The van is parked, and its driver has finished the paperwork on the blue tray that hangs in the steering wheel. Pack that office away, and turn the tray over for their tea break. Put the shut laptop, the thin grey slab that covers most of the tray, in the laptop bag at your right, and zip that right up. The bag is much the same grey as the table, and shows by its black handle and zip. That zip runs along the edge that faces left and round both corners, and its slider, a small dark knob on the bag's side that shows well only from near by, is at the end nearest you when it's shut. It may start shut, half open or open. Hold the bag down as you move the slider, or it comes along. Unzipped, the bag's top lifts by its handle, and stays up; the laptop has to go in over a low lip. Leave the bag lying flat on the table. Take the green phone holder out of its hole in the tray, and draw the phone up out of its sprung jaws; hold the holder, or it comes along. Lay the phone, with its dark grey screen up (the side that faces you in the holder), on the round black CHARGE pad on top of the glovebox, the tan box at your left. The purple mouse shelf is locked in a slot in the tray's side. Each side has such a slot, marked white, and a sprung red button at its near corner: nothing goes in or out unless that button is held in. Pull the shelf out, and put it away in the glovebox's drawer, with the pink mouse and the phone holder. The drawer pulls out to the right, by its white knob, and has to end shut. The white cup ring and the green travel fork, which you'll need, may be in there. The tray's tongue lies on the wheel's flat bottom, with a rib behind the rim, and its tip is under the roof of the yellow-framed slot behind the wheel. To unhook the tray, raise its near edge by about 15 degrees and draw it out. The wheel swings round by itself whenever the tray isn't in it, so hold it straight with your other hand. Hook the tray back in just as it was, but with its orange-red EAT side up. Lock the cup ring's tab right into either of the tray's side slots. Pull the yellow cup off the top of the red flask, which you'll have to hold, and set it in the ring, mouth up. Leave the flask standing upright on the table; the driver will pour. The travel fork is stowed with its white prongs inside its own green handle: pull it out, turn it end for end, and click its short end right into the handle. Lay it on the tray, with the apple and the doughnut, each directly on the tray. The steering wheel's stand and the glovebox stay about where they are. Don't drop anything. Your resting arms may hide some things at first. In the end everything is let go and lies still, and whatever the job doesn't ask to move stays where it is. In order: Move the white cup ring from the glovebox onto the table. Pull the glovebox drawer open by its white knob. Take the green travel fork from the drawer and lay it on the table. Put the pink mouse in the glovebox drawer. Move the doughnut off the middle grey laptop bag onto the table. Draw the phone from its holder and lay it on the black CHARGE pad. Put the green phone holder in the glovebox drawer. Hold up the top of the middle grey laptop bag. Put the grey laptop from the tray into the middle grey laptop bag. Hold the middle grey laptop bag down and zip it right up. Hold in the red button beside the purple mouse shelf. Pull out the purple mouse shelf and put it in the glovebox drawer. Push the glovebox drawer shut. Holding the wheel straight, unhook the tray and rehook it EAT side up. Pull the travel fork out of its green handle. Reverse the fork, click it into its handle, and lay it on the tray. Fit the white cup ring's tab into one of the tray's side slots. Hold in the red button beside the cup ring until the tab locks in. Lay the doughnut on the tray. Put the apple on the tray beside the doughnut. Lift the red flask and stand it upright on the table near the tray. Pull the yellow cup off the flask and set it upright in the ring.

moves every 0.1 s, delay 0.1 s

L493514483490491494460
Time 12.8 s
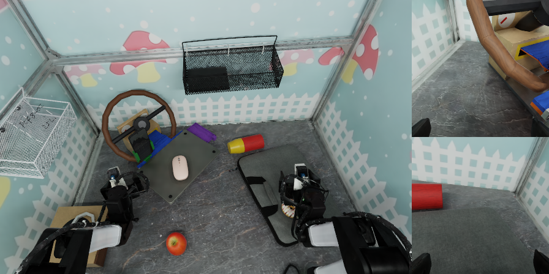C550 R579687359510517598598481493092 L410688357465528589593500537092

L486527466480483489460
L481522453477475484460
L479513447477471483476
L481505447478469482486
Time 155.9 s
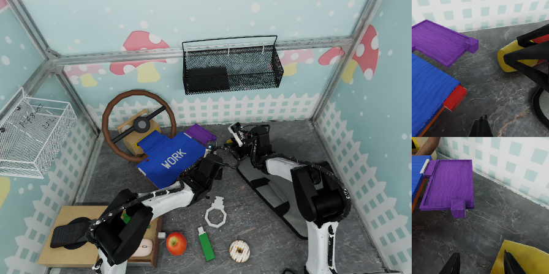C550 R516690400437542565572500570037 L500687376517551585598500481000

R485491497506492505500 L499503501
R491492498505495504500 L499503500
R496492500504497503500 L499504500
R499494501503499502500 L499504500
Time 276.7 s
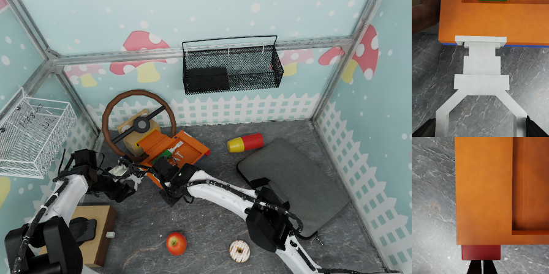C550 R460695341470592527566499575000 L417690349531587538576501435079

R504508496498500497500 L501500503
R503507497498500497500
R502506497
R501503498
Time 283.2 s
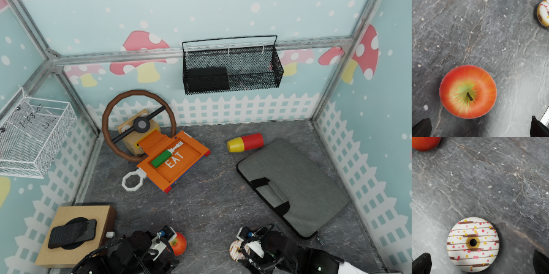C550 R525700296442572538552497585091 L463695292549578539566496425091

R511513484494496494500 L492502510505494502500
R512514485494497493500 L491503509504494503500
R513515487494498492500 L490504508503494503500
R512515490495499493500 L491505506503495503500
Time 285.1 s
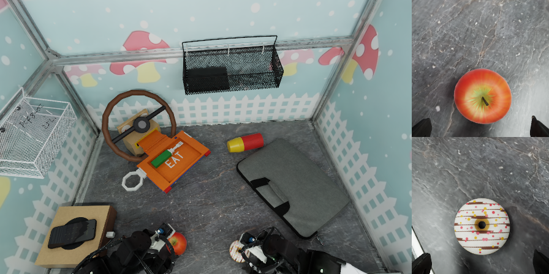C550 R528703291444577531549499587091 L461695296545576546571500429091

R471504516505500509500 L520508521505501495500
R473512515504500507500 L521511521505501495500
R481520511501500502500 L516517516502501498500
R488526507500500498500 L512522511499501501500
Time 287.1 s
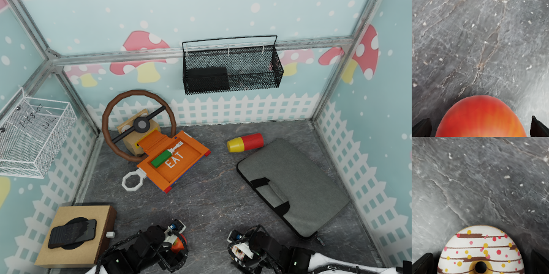C550 R520713296444576532549499587085 L468706302546576546571500429091

R500500500500500500488
R500500500500500500488
R500500500500500500488
R500500500500500500488
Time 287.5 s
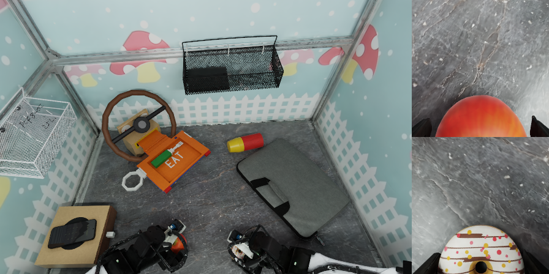C550 R520713296444576532549499587072 L468706302546576546571500429091

R500500500500500500494
R500500500500500500494
R501501500500500499494
R503503499499500498504
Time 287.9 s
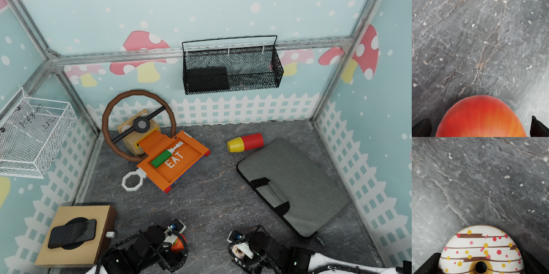C550 R520713296444576532549499587071 L468706302546576546571500429091

R510504495498500495500
R517506491496500491500
R525492487496500490500
R529477484495499491500
R517452497499500497500
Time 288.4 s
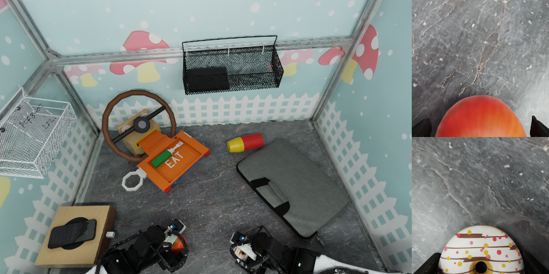C550 R524712294446578531549499587071 L468706302546576546571500429091

R505436511501501502500
R489444538502505501500
R477455559502508502500
R469472568499509499500
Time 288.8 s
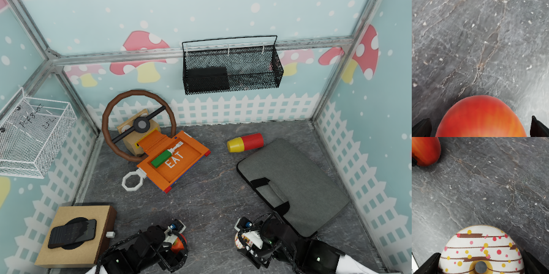C550 R523691302444574538554499584071 L468706302546576546571500429091

R462476571500509500500
R455473569502507503500
R452470570503506504500
R450474569502506503500
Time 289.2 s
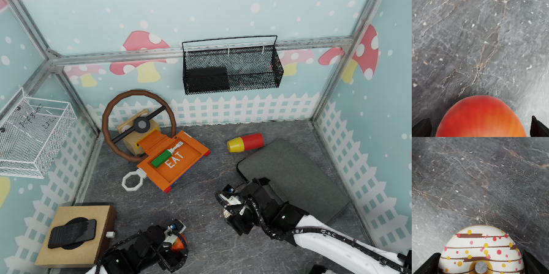C550 R514688324453579540564499577071 L468706302546576546571500429091

R450480568501506502500
R452485565500506500500
R454488564499507499500
R458491562497507498500
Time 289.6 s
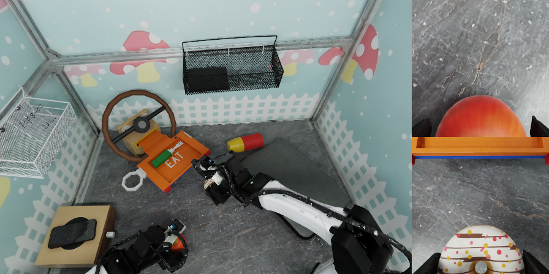C550 R497683346453577543567499574071 L468706302546576546571500429091

R460495561496508496500
R462497560496508496500
R461498560496508495500
R465503554498507498500
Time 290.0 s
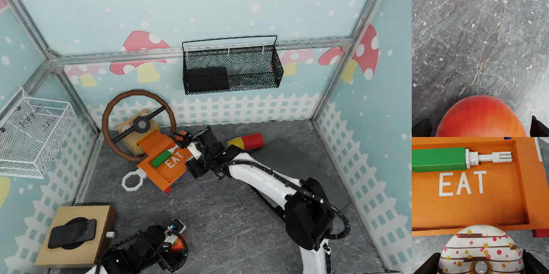C550 R478677372455576547571499570071 L468706302546576546571500429091

R470509549499506500500
R485522530499505500500
R494529519500503500500
R504538506498503497500
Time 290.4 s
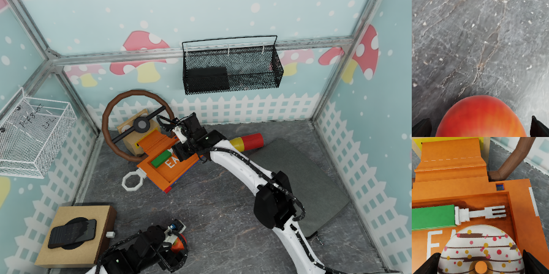C550 R469679384455574550574499568071 L468706302546576546571500429091

R505539503497502497500
R504526504499502498500
R502513505
R501505507
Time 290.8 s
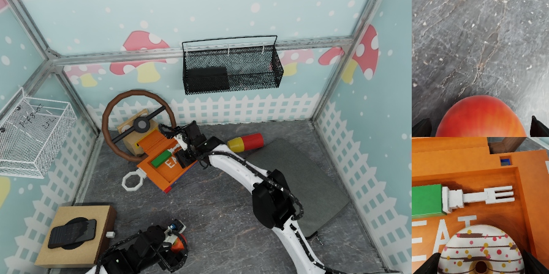C550 R470689383458577547574499568071 L468706302546576546571500429091

R501503506
R502504505
R503504505
R503504504
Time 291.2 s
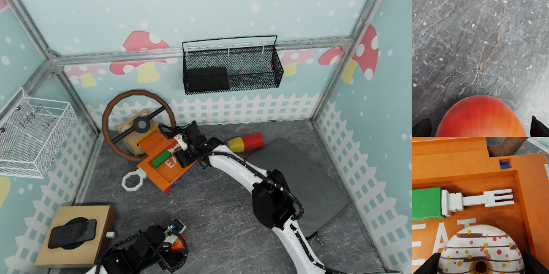C550 R470689384457576548574499567071 L468706302546576546571500429091

R502504503
R502504502
R500504501
R500504500
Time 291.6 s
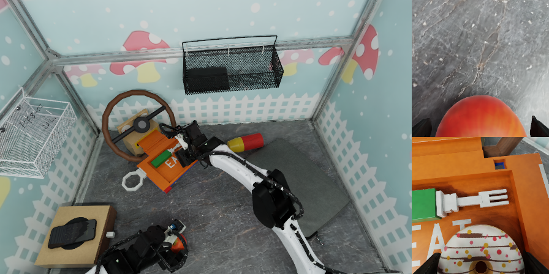C550 R471689385458576549575499566071 L468706302546576546571500429091

R499504500
R500503500
hold
hold
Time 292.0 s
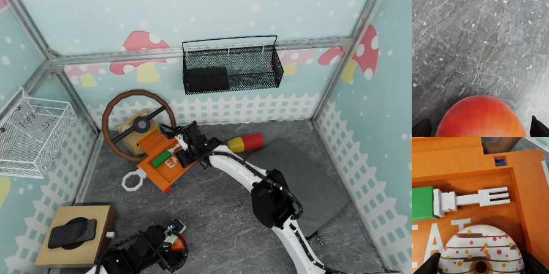C550 R471690385458577549575499566071 L468706302546576546571500429091

hold
hold
R500499500500500500514 L500500500500500500460
R500498500500500500512 L500500500500500500460
R500499499500500500508 L499501499499500501460
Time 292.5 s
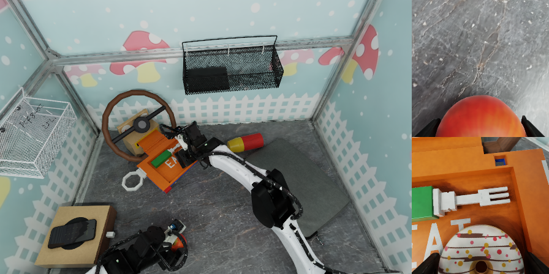C550 R471690385458577549575499566079 L468706302546576546571500429070

R501499499 L498502498499500501460
R506491493499500499500 L494503493497500503460
R511483488 L489504488494500505460
R522471479499496495500 L483491481493501506490
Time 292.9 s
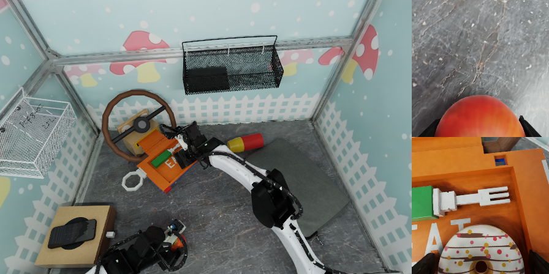C550 R471691384459577548575499566083 L467706301546577545570500429068

R531456471500492493500 L479478476493502507490
R548454479503482484500 L484454487497501503490
R562460491506473476500 L494433502502501498490
R572477506507468469500 L502428534506497495490
